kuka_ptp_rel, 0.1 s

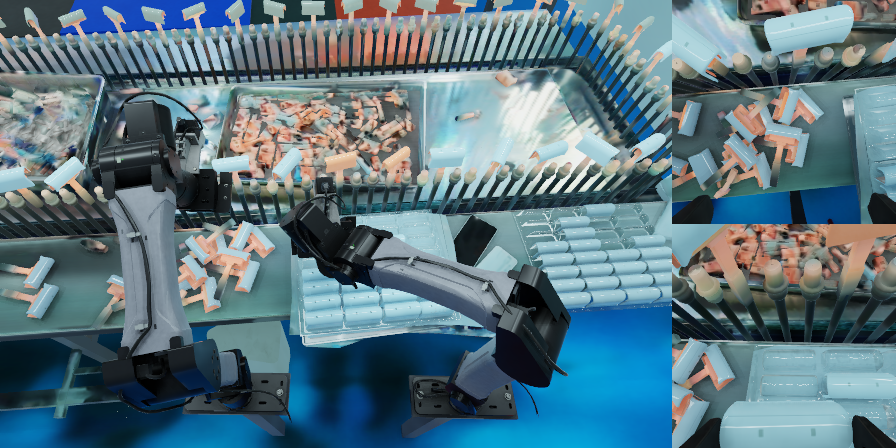R joints 58 88 70 -31 33 39, 288 66 207, 74 18 -64, 15 -98 -10, 77. L joints 13 77 98 -83 8 11, 279 273 315, 47 -2 -89, 0 -100 2, 92. Camera -142 28 907, 53 1 -85, 2 -100 0

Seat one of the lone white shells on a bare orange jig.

R: PTP_REL {A1 -2.15, A2 0.00, A3 4.53, A4 -4.44, A5 -2.20, A6 -3.11}
R: GRIP(70.3)
